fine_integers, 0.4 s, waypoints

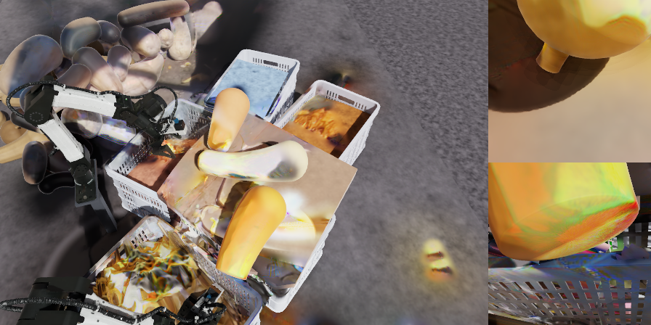R 347 -294 71, 62 62 -48, 61 -77 -20, 53. L 356 287 101, 56 -21 -80, -41 -91 -4, 94. Camera 328 -664 1098, 19 61 -77, 95 -30 0
34713,-29423,7136,-22563,-6439,-12151,5302,35552,28713,10135,28290,-6193,9524,9400

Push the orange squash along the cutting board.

38306,-26409,2380,-18451,-9360,-14565,5194,40008,25690,6189,26913,-8029,11198,9400
